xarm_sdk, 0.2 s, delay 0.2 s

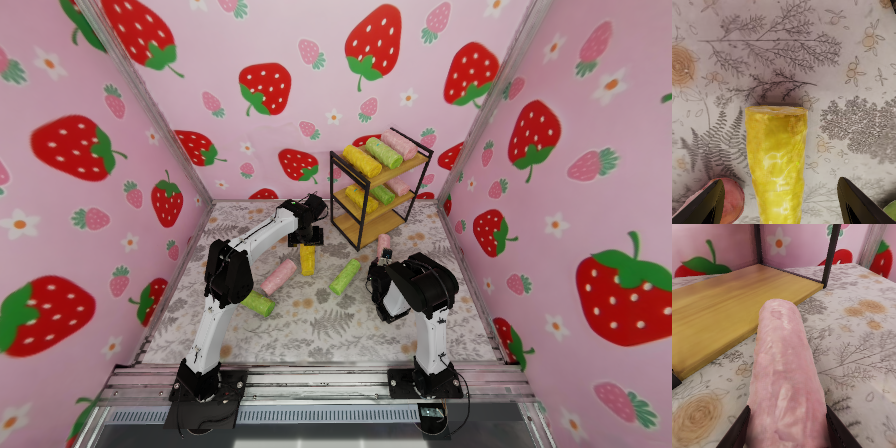R 390 -243 28, 91 -23 -34, -25 -97 1, 41. L 439 53 90, 24 2 -97, 6 -100 -1, 81. Camera -52 -56 799, 64 0 -77, -1 -100 0
right.set_servo_cartesian([390.3, -243.5, 28.4, 179.1, -70.4, -13.4])
right.set_gripper_position(373)
left.set_servo_cartesian([439.0, 53.5, 89.8, -179.4, -13.9, 3.1])
left.set_gripper_position(735)

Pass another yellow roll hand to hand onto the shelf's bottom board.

right.set_servo_cartesian([379.2, -268.6, 54.9, 176.8, -69.4, -9.3])
right.set_gripper_position(144)
left.set_servo_cartesian([438.9, 53.5, 90.0, -179.4, -14.0, 3.2])
left.set_gripper_position(740)
